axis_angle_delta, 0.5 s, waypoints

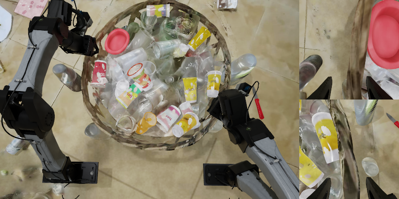R 253 -258 299, 51 -5 -86, -46 -86 -22, 57. L 463 237 319, 19 -27 -94, -24 -95 22, 57. Camera 86 -9 1085, 23 2 -97, 1 -100 -2

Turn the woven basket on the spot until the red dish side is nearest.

right position: -0.1 -0.2 -0.3; rotation: -0.52 0.23 -0.82 1.0; gripper: 3.2
left position: -0.7 -0.7 -1.0; rotation: 0.26 0.97 0.01 1.4; gripper: 3.2
